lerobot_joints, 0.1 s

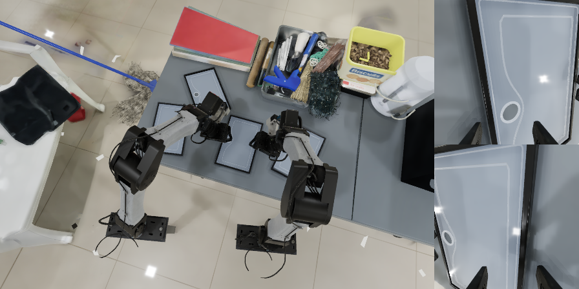R joints -5 102 58 -36 -27 10, 337 -180 26, 19 44 -88, -16 -87 -46, 48. L joints -29 119 81 -34 25 -18, 359 -52 30, 5 -51 -86, -28 -84 47, 49. Camera 5 -45 902, 35 2 -94, 9 -100 1
{"right_j1.pos": -4.6, "right_j2.pos": 101.9, "right_j3.pos": 58.0, "right_j4.pos": -36.0, "right_j5.pos": -26.6, "right_j6.pos": 9.6, "right_grip.pos": 51, "left_j1.pos": -29.4, "left_j2.pos": 118.6, "left_j3.pos": 81.0, "left_j4.pos": -33.5, "left_j5.pos": 24.6, "left_j6.pos": -18.3, "left_grip.pos": 52}

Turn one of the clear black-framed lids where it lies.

{"right_j1.pos": -3.7, "right_j2.pos": 102.6, "right_j3.pos": 57.2, "right_j4.pos": -34.7, "right_j5.pos": -26.4, "right_j6.pos": 10.5, "right_grip.pos": 51, "left_j1.pos": -29.9, "left_j2.pos": 119.4, "left_j3.pos": 80.2, "left_j4.pos": -31.9, "left_j5.pos": 23.8, "left_j6.pos": -19.2, "left_grip.pos": 51}
